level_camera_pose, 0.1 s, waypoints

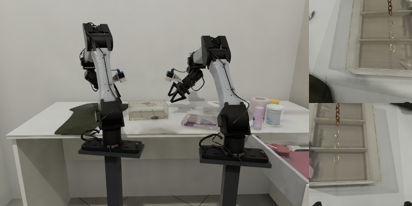R 89 274 1120, -72 70 4, -9 -14 99, 83. L -179 274 1086, 67 70 25, 21 14 -97, 82. Camera 363, 0 26 96, 100 0 0
R522568530428570504491486599083 L455569521567570525521514403082

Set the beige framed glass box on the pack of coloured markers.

R520577527429570506493485599082 L459577519566570526521516404081
